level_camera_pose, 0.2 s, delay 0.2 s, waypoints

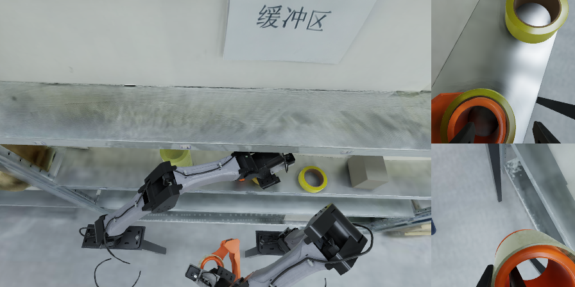R -16 827 -35, -49 84 25, 45 0 89, 17. L 225 810 308, 54 82 18, 32 0 -95, 60. Camera 893, 1 88 48, 100 -2 0
R496707241451584525545500589017 L556702327554582518532500405060

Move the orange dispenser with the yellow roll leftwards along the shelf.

R496707241452584525545499589000 L557713327544588516533501406059
